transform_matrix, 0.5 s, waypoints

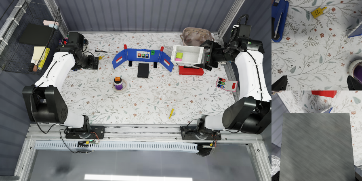R 308 -265 250, 49 54 -69, -86 17 -48, 80. L 330 297 153, 42 -1 -91, -3 -100 0, 90. Camera -196 23 840, 47 2 -88, 1 -100 -1
right matrix: 0.135 -0.862 0.489 0.308 -0.827 0.174 0.535 -0.265 -0.546 -0.476 -0.689 0.250; gripper: 0.080
left matrix: 0.906 -0.026 0.423 0.330 -0.024 -1.000 -0.009 0.297 0.423 -0.002 -0.906 0.153; gripper: 0.090

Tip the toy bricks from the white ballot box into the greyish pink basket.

right matrix: -0.173 -0.382 0.908 0.442 -0.931 0.364 -0.024 -0.369 -0.321 -0.849 -0.419 0.270; gripper: 0.039
left matrix: 0.905 -0.025 0.424 0.330 -0.024 -1.000 -0.008 0.297 0.424 -0.003 -0.906 0.153; gripper: 0.091
